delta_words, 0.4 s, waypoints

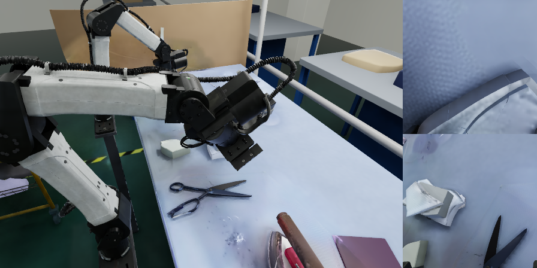R 81 355 469, 36 66 66, 56 41 -72, 94. L -155 556 1053, 3 99 13, 97 0 -22, 80. Camera 570, 0 59 81, 100 0 0

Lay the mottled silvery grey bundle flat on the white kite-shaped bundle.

R tipaway 0 open 1 L left 1 up 23 tipaway 0 close 4
